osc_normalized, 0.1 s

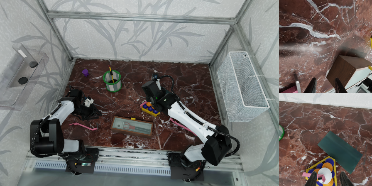R 331 -105 219, 75 2 -66, 7 -100 6, 31. L 222 232 66, 11 -57 -82, 33 -75 57, 28. Camera -139 -43 972, 51 3 -86, 6 -100 0

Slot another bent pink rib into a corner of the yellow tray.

[0.000, 0.000, 0.000, 0.000, 0.000, 0.000, 0.30, -0.022, 0.057, -0.002, 0.002, 0.087, 0.078, 0.38]
